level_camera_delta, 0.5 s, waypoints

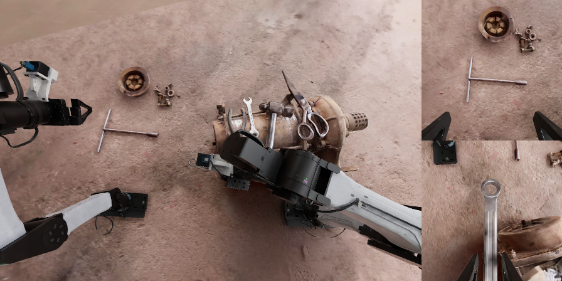R 20 509 52, -50 86 10, 16 -3 99, 29. L -415 461 214, 2 88 48, 100 0 -5, 95. Camera 774, -2 97 25, 100 2 0

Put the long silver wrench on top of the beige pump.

R675476588502478508471 L500500500
